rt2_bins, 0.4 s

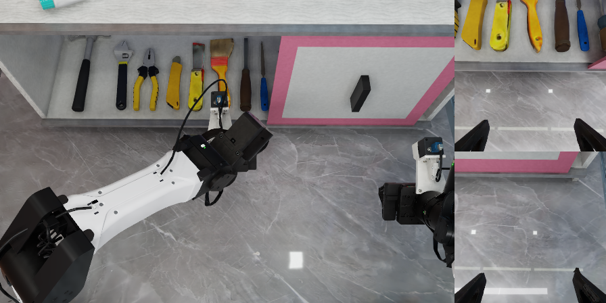R 262 -345 121, 57 0 -82, 0 -100 0, 92. L 366 10 111, 61 1 -79, 1 -100 -1, 90. Camera -1 -9 879, 42 1 -91, 0 -100 -1

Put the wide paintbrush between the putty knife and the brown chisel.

0 128 128 128 128 128 128 7 119 128 128 129 133 126 1
